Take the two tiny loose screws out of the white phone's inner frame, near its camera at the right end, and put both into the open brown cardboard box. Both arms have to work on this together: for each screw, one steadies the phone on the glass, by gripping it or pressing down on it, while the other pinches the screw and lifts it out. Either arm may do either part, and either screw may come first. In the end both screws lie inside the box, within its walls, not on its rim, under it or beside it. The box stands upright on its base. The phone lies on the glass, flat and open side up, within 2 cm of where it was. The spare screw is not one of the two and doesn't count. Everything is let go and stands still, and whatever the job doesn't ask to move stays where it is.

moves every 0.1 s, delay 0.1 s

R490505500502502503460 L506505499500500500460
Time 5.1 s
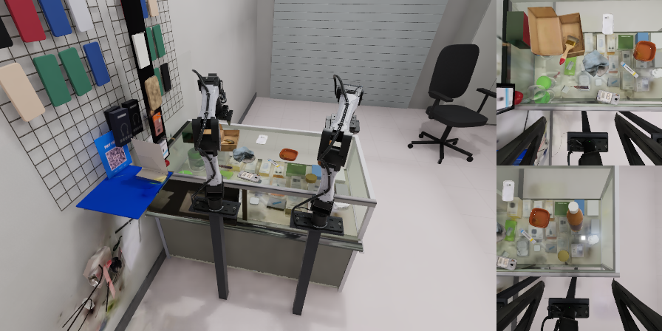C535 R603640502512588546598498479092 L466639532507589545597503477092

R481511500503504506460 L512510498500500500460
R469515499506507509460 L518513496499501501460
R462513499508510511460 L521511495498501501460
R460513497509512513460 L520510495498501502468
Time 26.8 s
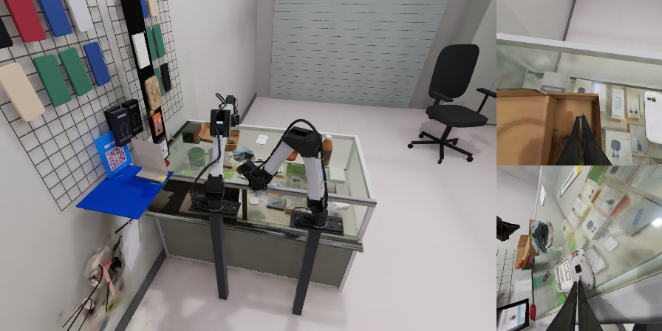C535 R507710509497557582541576449000 L476688622504576565600502492001

R502506498 L494524502497500502500
R502506497 L494524502497500502500
R502506497 L494524502497500502500
R502506498 L494521500496500501500
R502506498 L495512500
R502506497 L498503500
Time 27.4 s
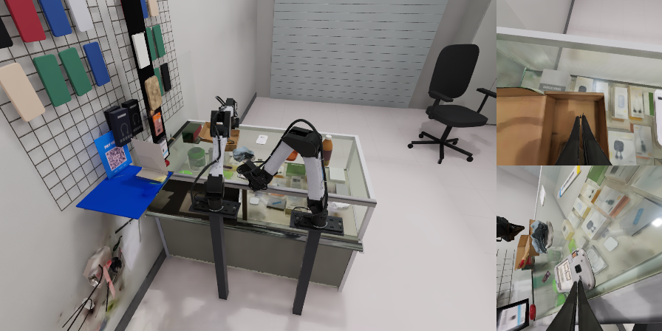C535 R507710509497557582541576449000 L475694623503578563600503492001

R502506497 L500498500
R502506498 L501497500
R502506498 L501497500
R502506498 L501497500
R502506498 L501497500
R502506497 L500497500
R502506497 L501497500
R502506498 L501497500
R502506498 L501497500
R502506498 L500497500
R502506498 L501497500
R502506498 L501497500
R502506498 L501497500
R502506497 L501497500
R502506497 L501497500
R502506498
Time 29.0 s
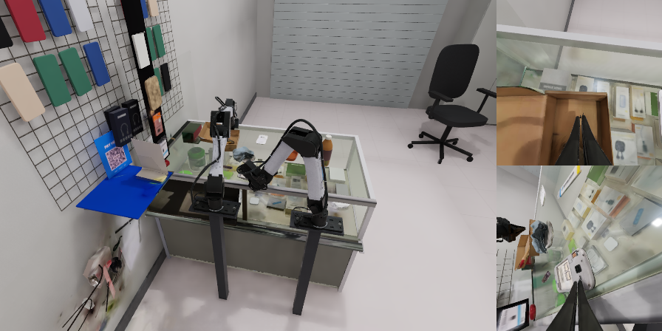C535 R507710509497557582541576449000 L474694623503578562600503492001

R502506498
R502506497
R502506498
R502506498 L500511499498500500500
R502506497 L500521498497500500500
R502506497 L500526498496500501500
R502506498 L500529497495500501500
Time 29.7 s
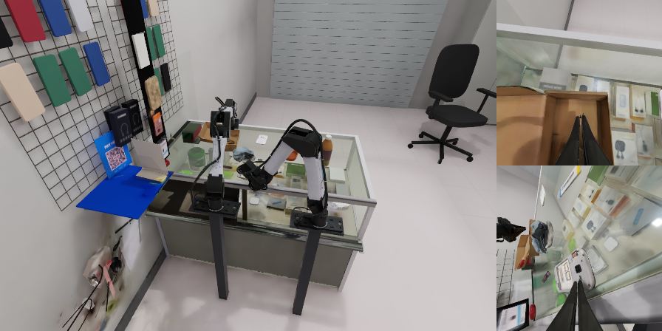C535 R507710509497557582541576449000 L474696623503579562600503492001

R502506498 L500528496495500501500
R502506498 L500524497496500500500
R502506497 L500520497496500500500
R502506498 L501518497497500500500
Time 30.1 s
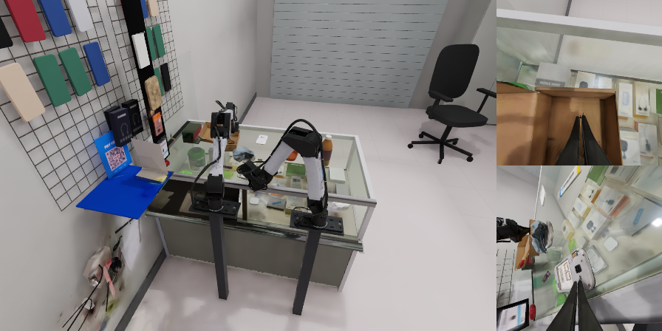C535 R507710509497557582541576449000 L474702622503581559600503492001

R502506498 L500517497497500500500
R502506497 L500515497
R502506497 L500517497497500500500
R502506498 L500517496497500500500
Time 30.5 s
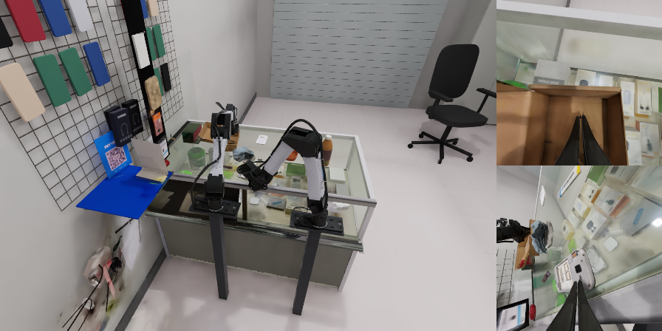C535 R507710509497557582541576449000 L474704622502582557600503492001

R502506498 L500515497497500500514
R502506498 L500512497498500500507
R502506498 L500509498
R502506498 L500508498
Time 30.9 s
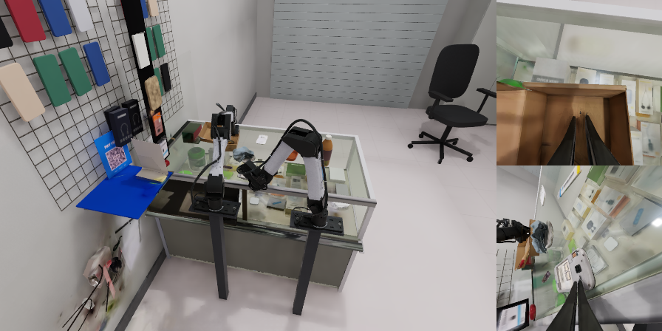C535 R507710509497557582541576449000 L474706621502583556600503492009

R502506498 L500508498
R502506497 L500508498
R502506498 L500508498
R502506498 L500508498
R502506498 L500507498
R502506497 L500506498
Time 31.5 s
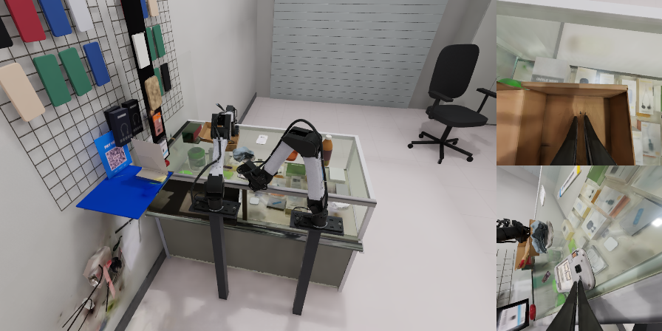C535 R507710509497557582541576449000 L474707621502583556600503492007

R502506497 L500506498
R502506498 L500506498
R502506498 L500506498
R502506498 L500506498
R502506497 L500506498
R502506498 L500507497
R502506497 L500505497
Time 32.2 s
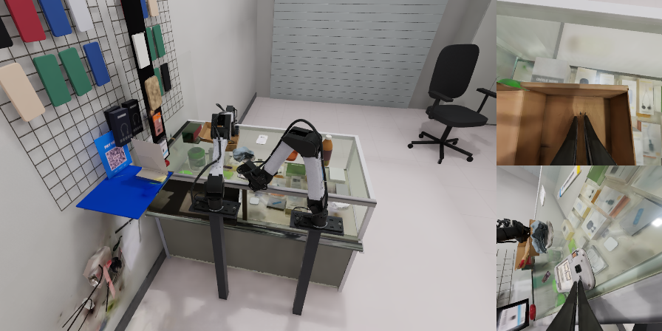C535 R507710509497557582541576449000 L474707622502583556600503492007

R502506498 L500504498
R502506498 L500503498
R502506498 L500502499
R502506497 L500503498
R502506497 L500502499
R502506498 L500502498
R502506498 L500502499
R502506498 L500502499
R502506498 L500502499
R502506497 L500502499
R502506497 L500502499
R502506498 L500502499
R502506498 L500502499
R502506497 L500502499
R502506498
R502506498
R502506498
R502506497 L500486494
R502506497 L500471490
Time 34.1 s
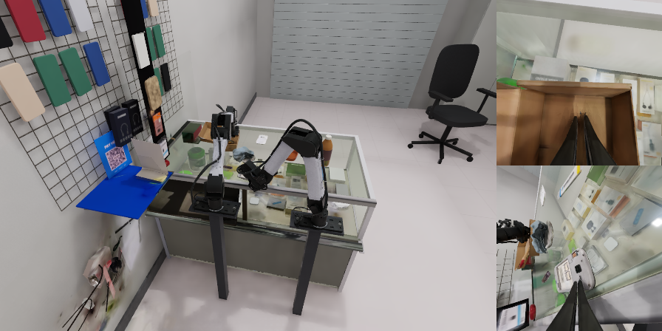C535 R507710509497557582541576449000 L474708621502583555600503492007

R502506498 L501449483
R502506498 L502427480
R502506498 L502429489506500500500
R502506497 L509426482509500500500
